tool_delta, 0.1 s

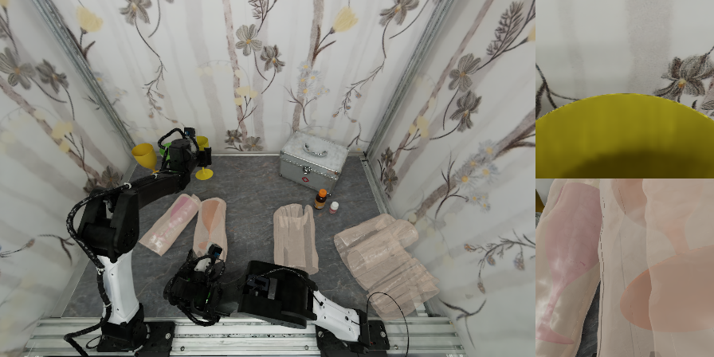R -243 749 279, -32 32 89, 71 71 0, 25. L -270 624 659, 8 35 93, 100 0 -9, 78. Camera 797, 0 78 63, 100 0 0

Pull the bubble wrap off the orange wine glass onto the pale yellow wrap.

R503488502502500502475 L486493533494519502486
